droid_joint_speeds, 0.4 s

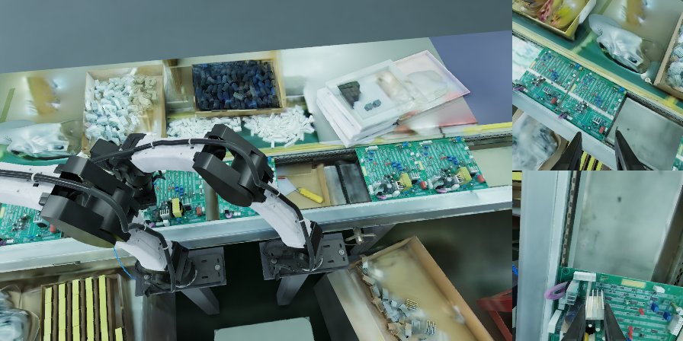R joints 63 124 96 -52 -7 -37, 186 258 294, -4 23 -97, 98 20 1, 15. L joints 73 97 97 -60 28 37, 188 534 500, 56 31 -76, 49 -87 0, 29. Camera -202 3 1106, 49 -7 -87, -12 -99 1

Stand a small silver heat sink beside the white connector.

[0.00, 0.00, -0.01, 0.01, 0.00, 0.00, 1.00, 0.00, 0.00, 0.00, 0.01, 0.01, 0.00, 0.68]
